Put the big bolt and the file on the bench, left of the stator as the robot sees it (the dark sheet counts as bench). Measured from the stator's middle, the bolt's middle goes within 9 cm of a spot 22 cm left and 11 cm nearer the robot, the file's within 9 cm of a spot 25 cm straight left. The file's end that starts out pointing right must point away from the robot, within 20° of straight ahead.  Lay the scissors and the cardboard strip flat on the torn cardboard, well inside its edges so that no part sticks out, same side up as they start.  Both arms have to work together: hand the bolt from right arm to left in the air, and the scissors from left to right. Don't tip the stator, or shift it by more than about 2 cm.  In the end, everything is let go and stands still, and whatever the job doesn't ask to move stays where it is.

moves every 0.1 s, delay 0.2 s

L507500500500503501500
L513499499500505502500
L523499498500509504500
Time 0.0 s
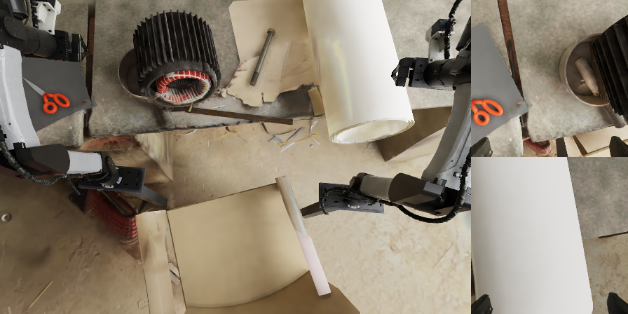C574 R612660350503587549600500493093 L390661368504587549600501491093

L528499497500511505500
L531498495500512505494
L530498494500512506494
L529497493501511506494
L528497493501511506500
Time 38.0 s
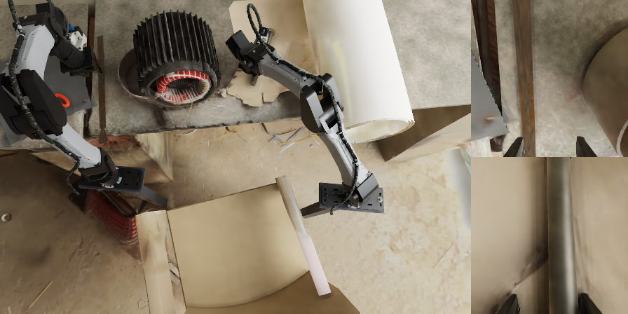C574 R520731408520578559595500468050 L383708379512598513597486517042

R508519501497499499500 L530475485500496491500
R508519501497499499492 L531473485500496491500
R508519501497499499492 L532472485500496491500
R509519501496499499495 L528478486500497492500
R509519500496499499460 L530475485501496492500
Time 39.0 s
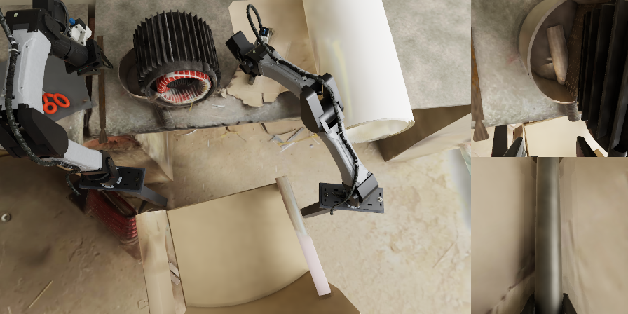C574 R521731408522577560594499467020 L403686369529594519592467520043

R503520500495498502490 L528480489500496492500
R503520500495498501490 L529480488500496492500
R504511501495497502490 L536477488500496491507
R505503501496497502490 L538475486501496490507
R506492502496495502490 L538475486501495490508
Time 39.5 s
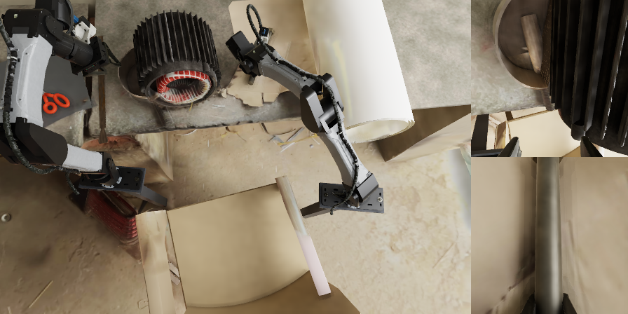C574 R521731408522577560594499467020 L413678366536591521589460521050

R508481502497494502490 L538476486500495490500
R510471503497493503490 L538477488500495490506
R511461505498491503490 L538478489499495490500
R511453506500491505490 L539480490500495489506
R511446508502492505490 L540480491500495489500
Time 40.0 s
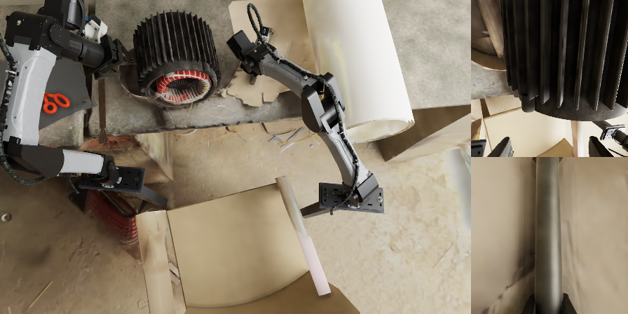C574 R522730408521578559595497469020 L427668359545586524584450521062

R509444510504493506490 L541480493501495489506
R508442511507495506490 L541479495502495489500
R506444511508497506490 L542480497503494489506
R504446511509498506490 L541481498503494489500
R503446511510499506490 L541481500504493489506
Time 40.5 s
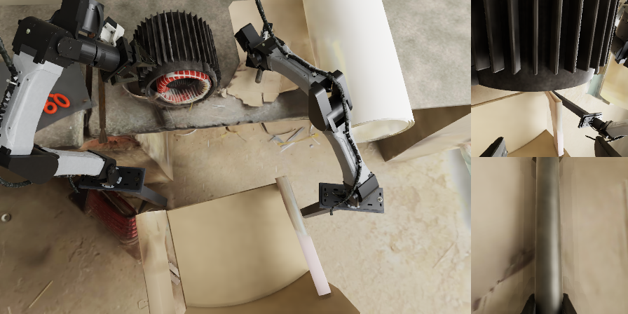C574 R525728407516582554597496478020 L443661353554581522578442522071

R502446512511500506490 L541480502504493489500
R502447512511500506490 L542480503505492489505
R502447512511500506490 L543479504505492489500
R502447512511500506490 L545480505505492489500
R502447512511500506490 L546481507505492489500
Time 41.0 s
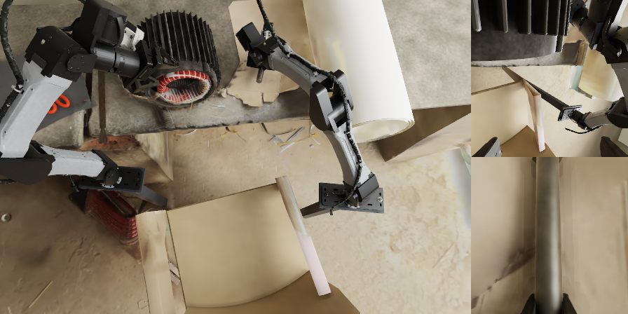C574 R525727407515583554598495479020 L458656347563574523571433522079

R502447511511500506490 L546485508505492490500
R502447512511500506490 L543487509505492491500
R501448512511501507490 L535489510504492492500
R499448513511501507490 L530490511504493492500
R499448513512501507490 L526492511504493493500
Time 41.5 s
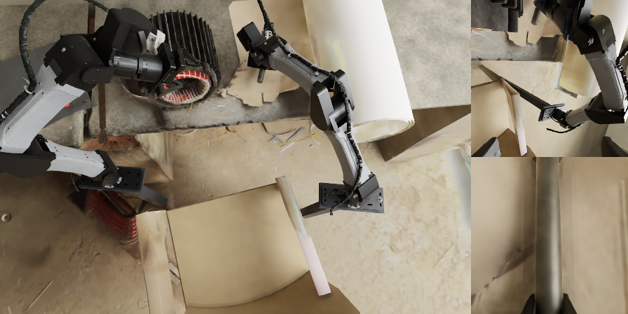C574 R526727407516583553598495480020 L474651344568568527564426522080

R499448513512501507490 L525493509504494494500
R499448513512501507490 L524494508503495494500
R499448513512501507490 L521495508503496495500
R499448513512501507490 L518496509503496495500
R499450513512501507490 L518497508503497496500
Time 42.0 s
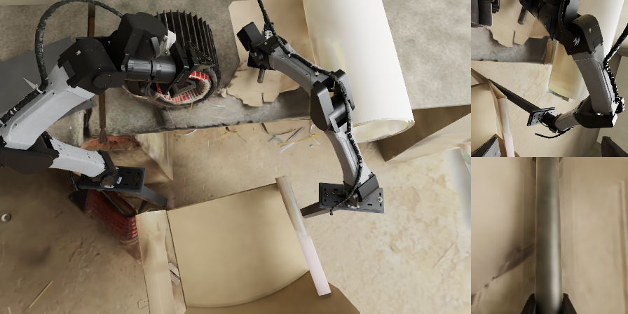C574 R526727407515583553598495480020 L481650344570564531560423524080

R497456512511501506490 L518499508503497496500
R496466511509501505490 L518500508503497496500
R495479509507500503490 L515500508503497496500
R496485508506500502490 L512500507502498497500
R496485508506500502490 L511502506502498498500
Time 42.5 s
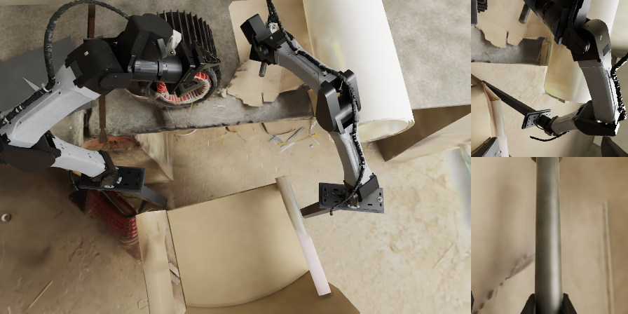C574 R526718408513581557598500479020 L484649345571562532558422524080

R496485508506500502490 L510504505
R496485508506501503490 L510503505
R496485508506501503490 L510503505
R496485508506501503490 L509504505
R495485508506501503490 L509504505
R495485508506501503490 L509504505
R496485508506501503490 L509504505
R496485508506501503490 L509504505
R496485508506501503490 L508505504
R496485508506501503490 L507505503
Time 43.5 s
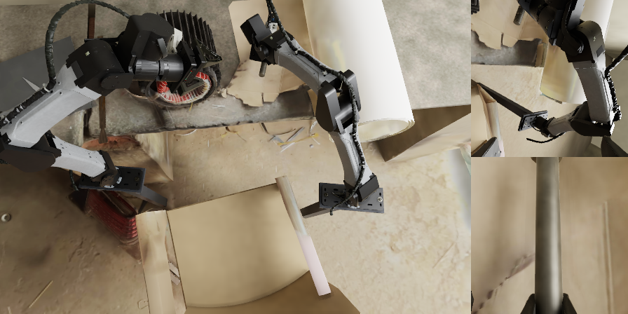C574 R526718408513581557598499479020 L485648345572560534556420523080

R495485508506501503490 L506506503
R496485507506501503490 L506506503
R496486507505501502490 L506506503
R497486506505501502490 L506506503
R497486506505501502490 L506506503
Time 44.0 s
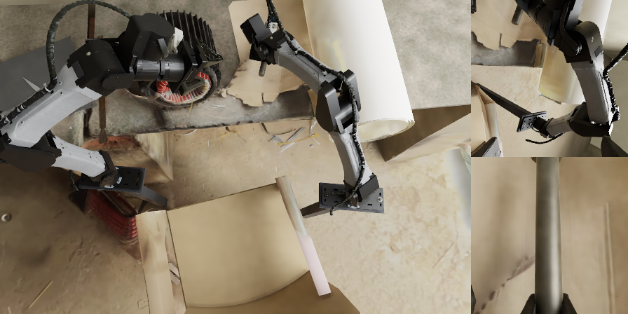C574 R526718409512581558598500479020 L485648346572560534556420523080

R497487506505501502490 L506506503
R497487505505501502490 L505505502
R497487505504501502490 L503503502
R497487505504501502490
R498487505504501502490
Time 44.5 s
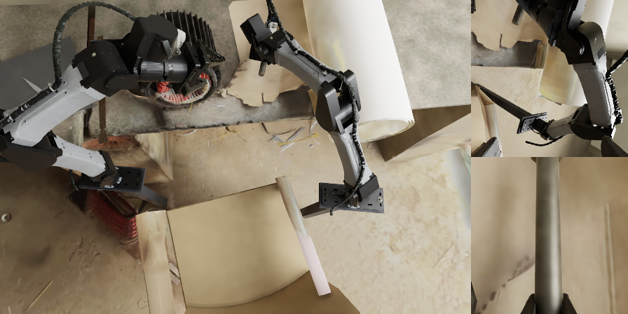C574 R526718409512580558598500479020 L487650346572560534556420523080

R498487505504501502490
R497487505504501502490
R498487505504501502490
R498487505504501502490
R497487505504501502490
R497477502504500502490
R497466500504500503490
R495454492504499505490
R493443484504498509490
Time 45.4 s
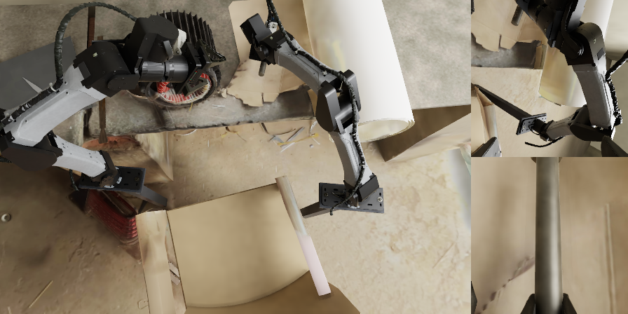C574 R526717409512580558598500479020 L487650346572560535555420523080

R488440476504497513490
R486445470503496515490
R483460464501495516490
R478475461498494516490
R476484461497493517490
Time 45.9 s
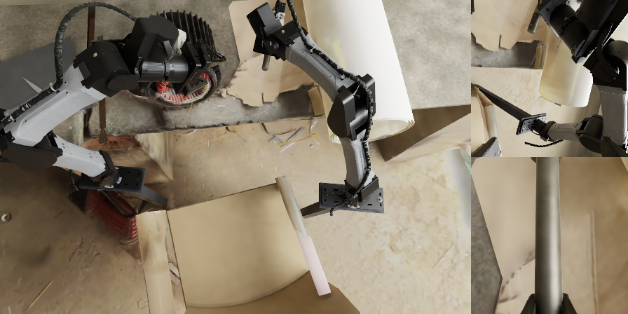C574 R527699403505578562598510481020 L487650346572560535555420523080

R474484463497493518490
R475479464498493519490
R474471466499493521490
R473466468500492522490
R472464468500492523490
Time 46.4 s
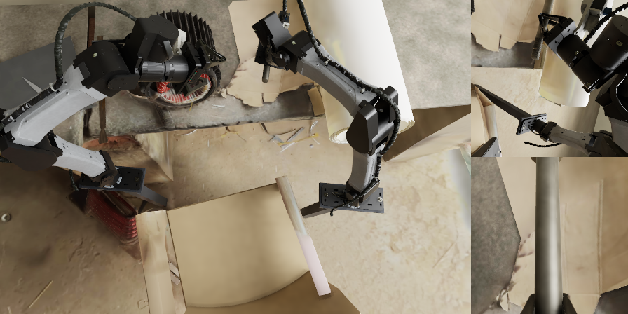C574 R524693387490581557597522485020 L487650346572560535555420523080

R472465468500492522490
R471467468499492522490
R470469468498491521490
R469468468497491521490
R469468467497490521490
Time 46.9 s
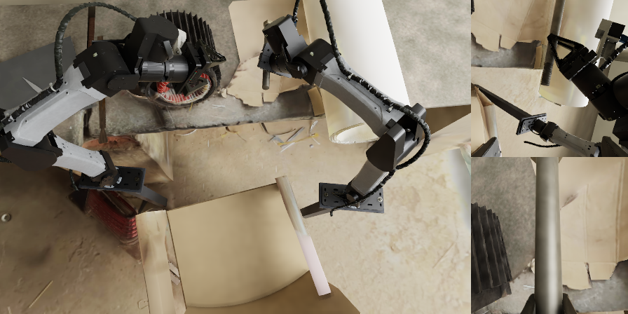C574 R521681375472578556591540490020 L487650346572560535555420523080

R469468466497490521490
R469469464496490521490
R468468464496490521490
R467468464496489520490
R466469463496489520490
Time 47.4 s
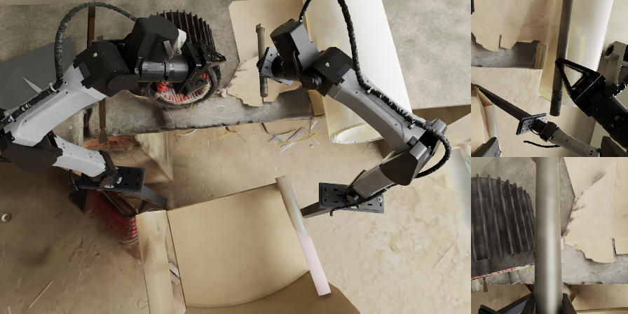C574 R516670363456573553583555494020 L487650346572560535555420523080

R464469463496489519490
R463469464495489518490
R462468467495489517490
R461466470496490516490
R466466477498491515490
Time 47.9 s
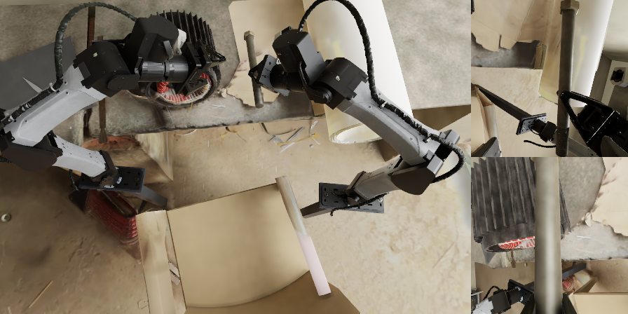C574 R509662351443568546575566496020 L487650346572560535555420523080

R469468484499492514490
R472474489499493512490
R473478491500493511490
R474481492500493510490
R474483493500493509490
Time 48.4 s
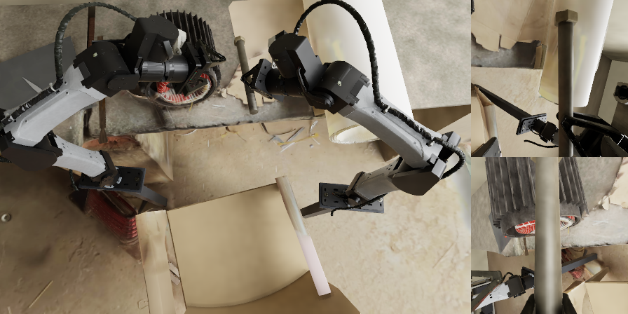C574 R505657344437565542570571496020 L487650346572560535555420523080

R476484495501493509490
R476484496501493509490
R476485496501493509490
R476485496501493509490
R476485496501493509490
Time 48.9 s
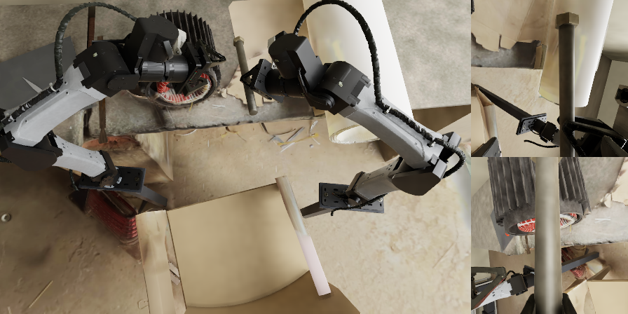C574 R504656343436565542570571496020 L487650346572560535555420523080

R476485496501493509490
R474484496501493509490 L508501503499502500500
R474483497501494509490 L516502506498503500500
R476484498502495508490 L526505510497505500500
R480486500502497507490 L531507513497506500500
R482487501502497506490 L528507510497506500500
R483488502501498506490 L524505508499505499493
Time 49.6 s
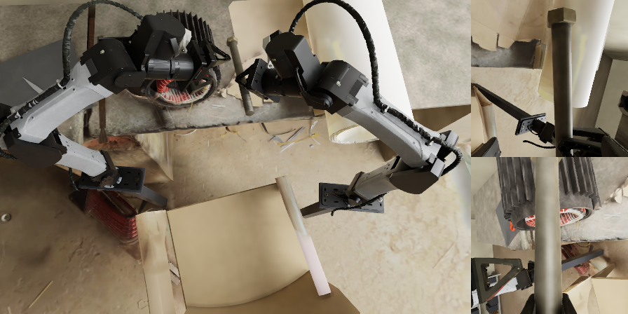C574 R501654342433563539568573498020 L491651348572561533556421524080

R484489502501498505490 L520501508500504498493
R485491501501498504490 L518500508501504498500
R486493501501498504490 L517500507501504499500
R487494500501498503490 L515501506501503499493
R488496501501498503490 L514502506501503499493
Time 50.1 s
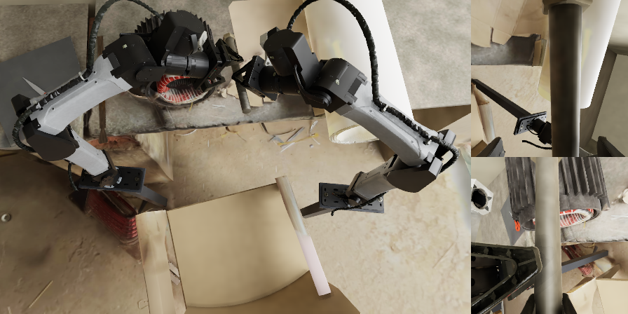C574 R499651342432561540566575498020 L498655350573563529558422524074

R488495501501498503490 L513502506501503499500
R488495501501498503490 L513503506
R487494502501498503490 L511502505
R487494501501498503490 L509500504
R488494501501498503490 L507498503501502499460
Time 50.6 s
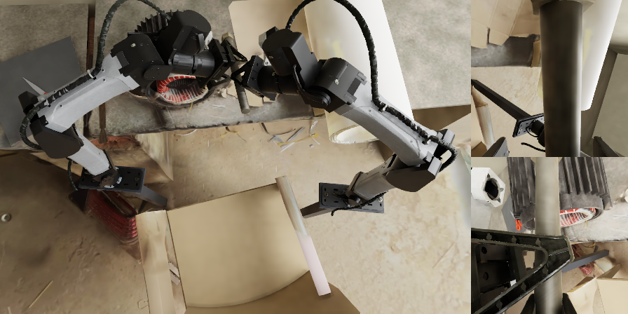C574 R498651342431561539566575499020 L501656351573563528558422524067

R489496501501498503490 L507498502501503499460
R490496501501498503490 L507499503501502499460
R490495502501499503490 L505501502500502500473
R490495503501499503490 L504503502500503501481
R490494503501499503490 L503503502501503502482
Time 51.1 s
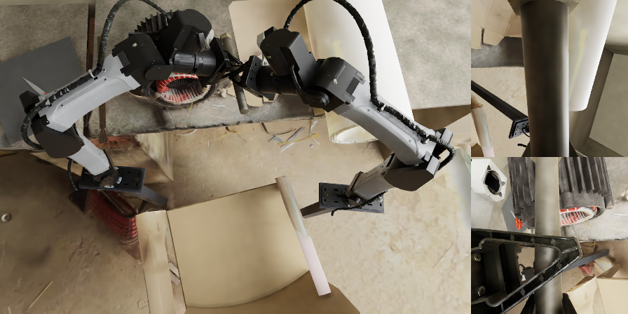C574 R497651342431562539566575499020 L502655352574561529556421524020

R490494503501499503490 L504503501501503502482
R490495503501499504490 L504503501501504502490
R490495503501499504490 L503504502501503502490
R490495503501499504490 L503504502501503502490
R490495503501499504490 L504504501501504502490
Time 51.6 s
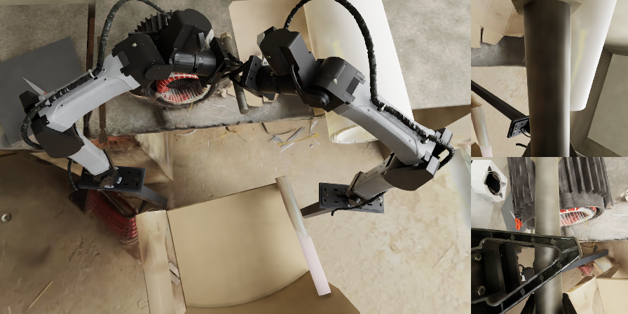C574 R498650342432562539567574499020 L502655352574561529555420525020

R490495503501499504490 L504504501501504502490
R490495503501499504490 L504504501501503502490
R490495503501499504490 L504504501501504502490
R490495503501499504490 L503504501501503502490
R491495502501499504490 L503504502501503502490
R492495502501498503490 L504503501501503502490
R493495501501498503490 L505502500501504502490
R494494501501498503490 L506502500501504501490
R494495501501499503490 L507503500501504501490
R495495501501499503490 L507503500501504501490
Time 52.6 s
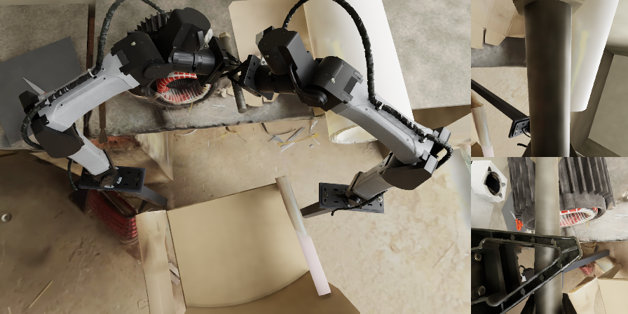C574 R497651342432561539566575498020 L501655352574561529556421525020

R495495501501499503490 L507503500501503501490
R499505498501499503490 L503496501501503501490
R503514495501499503490 L500488501501504501490
R506523493 L498481501501504501490
R512531490 L500471501501504498490
R513528490500498496532 L502469499501503494490
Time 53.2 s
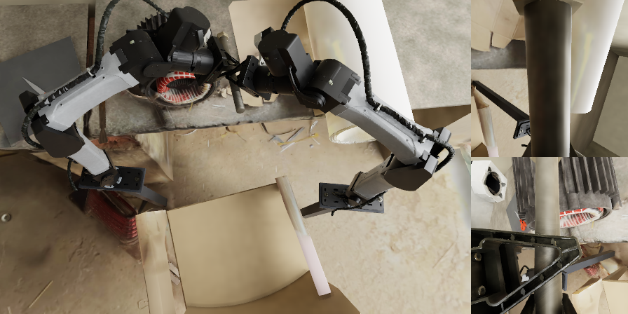C574 R495651343429558540563578499020 L499656353570565529560424525020

R513527490499498492532 L503469498501502492490
R520526487497498489526 L504469500502502490490
R526525488496499488500 L508470498503503490490
R538529487495500486500 L496464497504504490490
R547538485493500482500 L484458498505503490490
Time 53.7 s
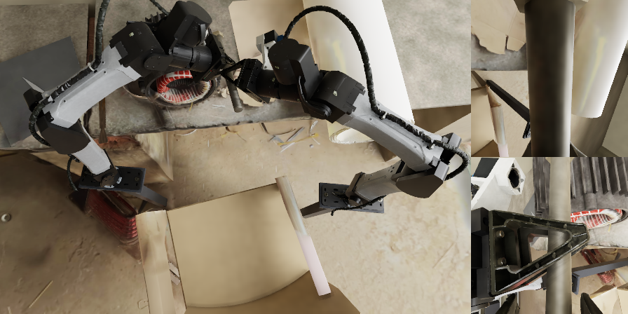C574 R495647341422546542553585505051 L497657354565571527565429527020

R551550483490500478500 L472453499506503490490
R541563487488500476500 L476450501508502488490
R529574489486499474500 L485448500509502486490
R519581491484499472500 L497452498510504486490
R516582492484499472500 L505459498508504487490
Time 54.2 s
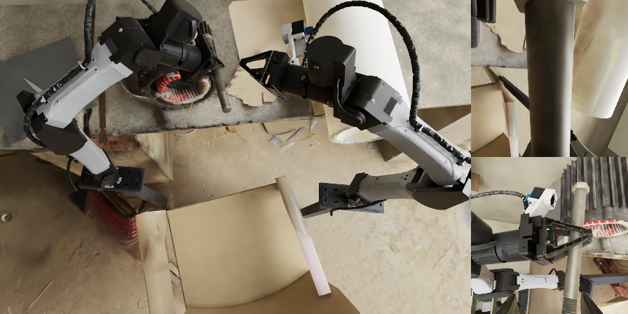C574 R505633338418534547544589512051 L489658353561575525568434530020

R516580492484499473500 L507462500508504487490
R516579492485499473500 L508462500508504487490
R516579492485499473500 L508461501508504486490
R516579492485499473500 L509461501508504486490
R516579492485499473500 L509461501508504486490
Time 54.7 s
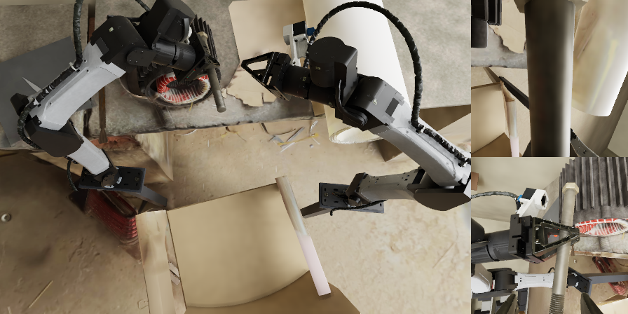C574 R505634338418534546544589512051 L487656353561575525569434530019

R516579492484499473500 L508461501508504486490
R516574492485499474500 L508461501509504486490
R516561492487500478500 L507461501509504486490
R525550490489500481500 L494460502509503488490
R534546488489500482500 L480459503509502489490
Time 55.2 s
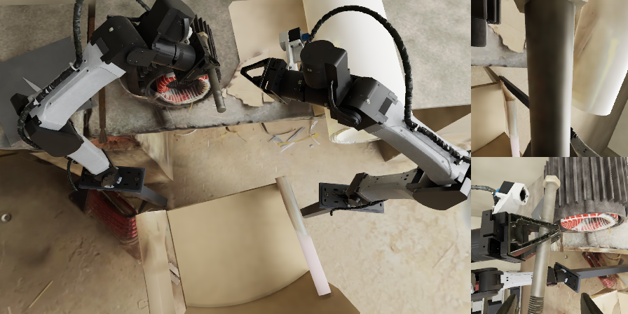C574 R505641338421542544551586509051 L487656352562575525569434530019

R542544486489500482500 L468458504509501491490
R546539484490499484500 L460457504509501492490
R542539483490499484500 L461459502509502493490
R537542483489499484500 L463463500508503494490
R526545484488498483500 L465467500507503495490
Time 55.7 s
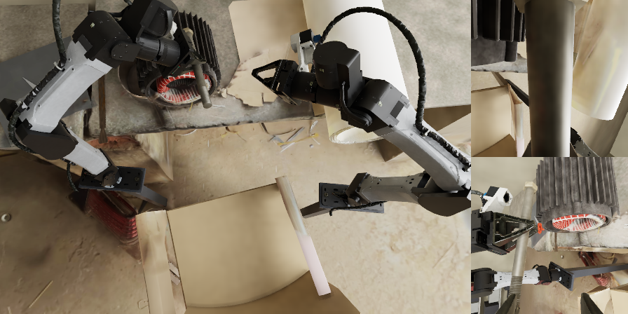C574 R513642338422543545552585509051 L476655355558577527570436531019

R520547486487498483500 L465469500507503495490
R516547487487499483500 L465469500508503495490
R516546488488499483500 L464468499509504495490
R516545488488500484500 L465470498509504496490
R516545488488500484500 L466474498509504496490
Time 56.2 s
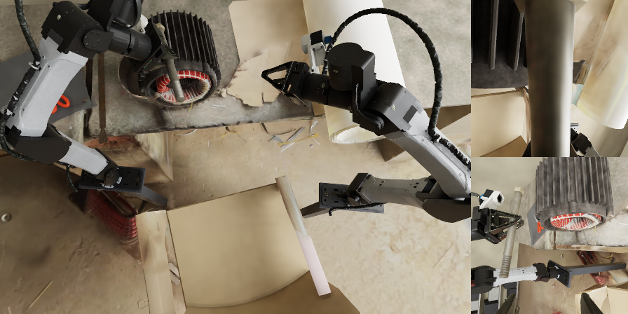C574 R517642336422543545552585510051 L459654358551581528573442535019

R515545489488500484500 L467478499509504497490
R516543489488500484500 L468481499509504497490
R516543489488500484500 L469488499508504498490
R516543488488500484500 L470494499507505499490
R515543489488500484500 L472498501507505499490
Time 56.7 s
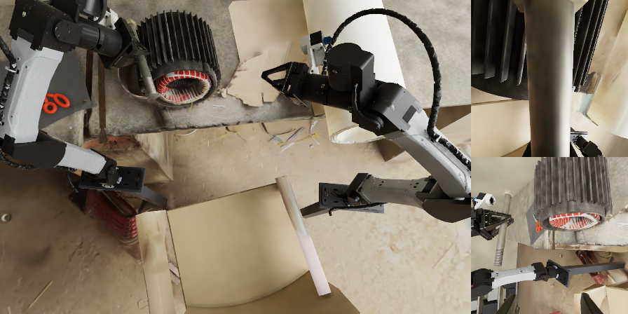C574 R517642336422544545553584510051 L441654360545584531575446538019

R515542489488500484500 L473499502507505499490
R515542489488500484500 L474500503508505499490
R515542489488500484500 L475500504508505499490
R515542489488500485500 L475501505508505499490
R515542489488500485500 L476502507508504499490
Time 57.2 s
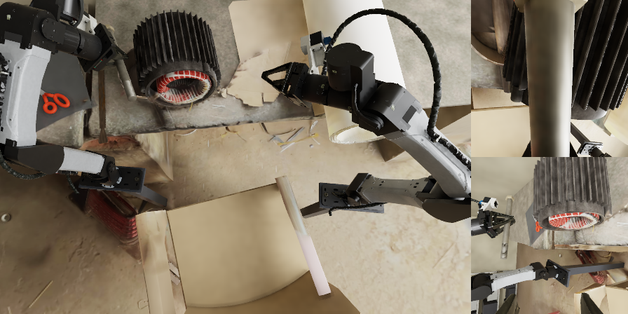C574 R517643336422544545553584509051 L425661361537588530578453541019

R515540489489500485500 L475504509509504500490
R514539489489500486500 L475505511509504500490
R514538490489500486500 L477502513510504500490
R514538490489500486500 L477504514510504500490
R514537490490500486500 L477507515510504500490
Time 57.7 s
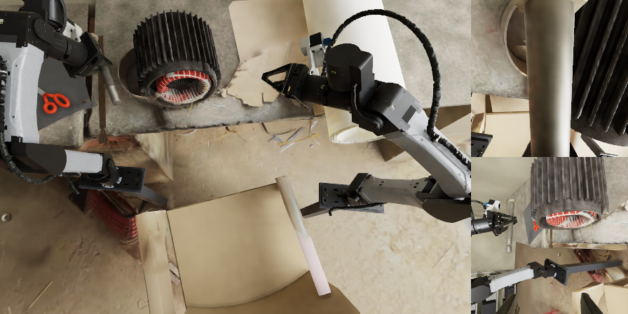C574 R517644336423545544554584508051 L411671362531591528580459545019

R514537490490500486500 L477509515510504501490
R514537490490500486500 L477511515510505502490
R514537490490500486500 L477513516510506503490
R514537490490500486500 L477515516509506504490
R513535490490500487500 L478519516509507505490
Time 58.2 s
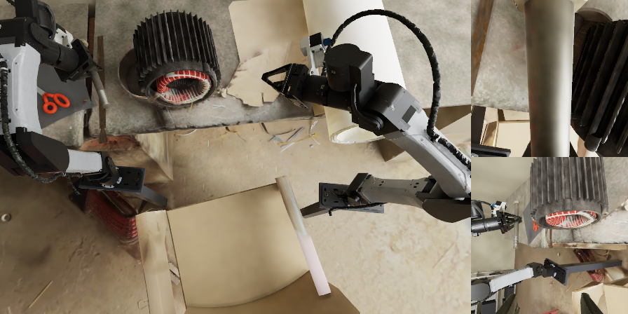C574 R518644336423546544554583508051 L400681364526592528581463545019

R512529491491500489500 L480523516508509506490
R510522492493500491500 L481526517507510507490
R509518493494500493500 L485529517507511507490
R509517494494500493500 L489531518508512507490
R508517494494500493500 L491532517508512507490
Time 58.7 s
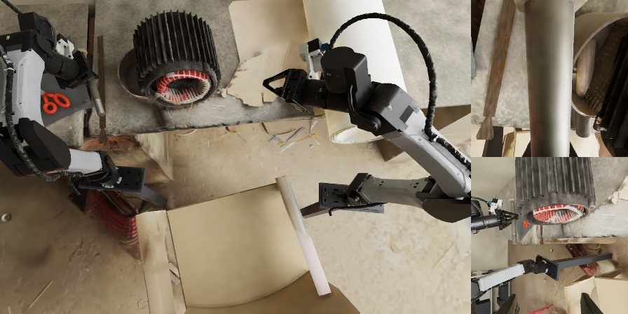C574 R519649335425552542559581505051 L392695365521594526587470540019

R508516494495500493500 L495532518508511507490
R508515494495500494500 L498532520508511507490
R508515494495500494500 L500532521508510506490
R508515494495500494500 L504532520508509504490
R508515494495500494500 L506532518508507503490
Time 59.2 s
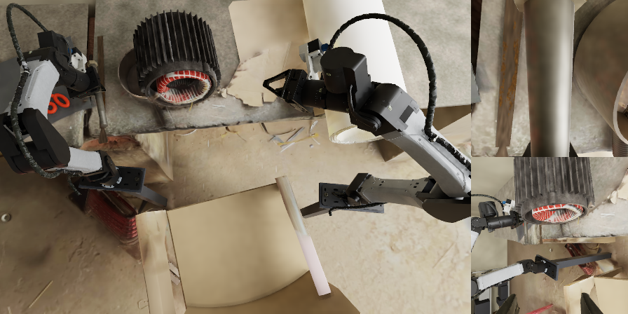C574 R519649335426553542559580505051 L389713365516596523593478530019

R508515494495500494500 L507532517508505502490
R507513495495500494500 L505522518508504501490
R506510496496500496500 L503513518509502500490
R504506497498500497500 L502506519509501500490
R503503498 L503505517509501500490
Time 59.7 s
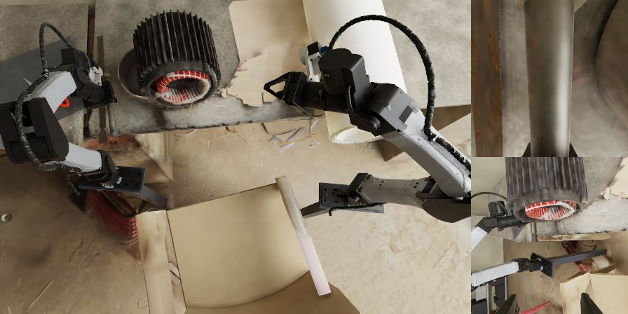C574 R520652334428556540562578502051 L392729364514597522595481524019

R502502498 L504506513507501499490
R506509501499500493500 L503502512505501499490
R509515504500500488500 L502498513505500498490
R514524509501500481492 L502495513505500498520
R517527513502500476492 L502495513505500498520
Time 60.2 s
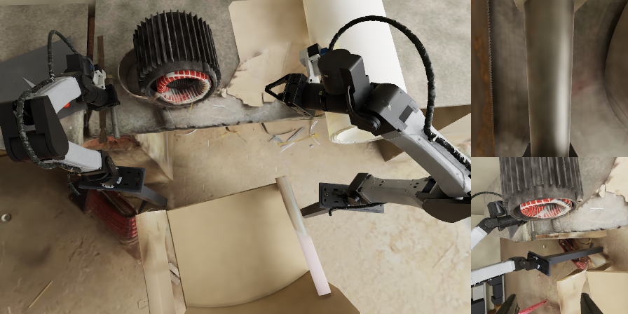C574 R521654333429559539565576502051 L392734365513596525596481522019

R520529514502500473491 L501496513505500499517
R522530514503500471495 L501498507
R524531514503500470493 L499491503
R526531514503500469495 L498484501
R527530515503500469493 L492471500499499499500
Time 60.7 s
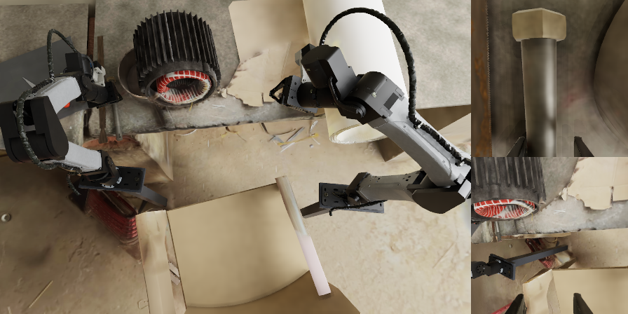C574 R526664337447576537583556503038 L392732368514594530596479521038

R528530515503499469495 L487460499499498500500
R522519511503500477500 L489469496
R523518512503500477495 L484476491497496501500
R523518513503500476495 L479482487496494502500
R524523515503500472493 L469484489497490504500
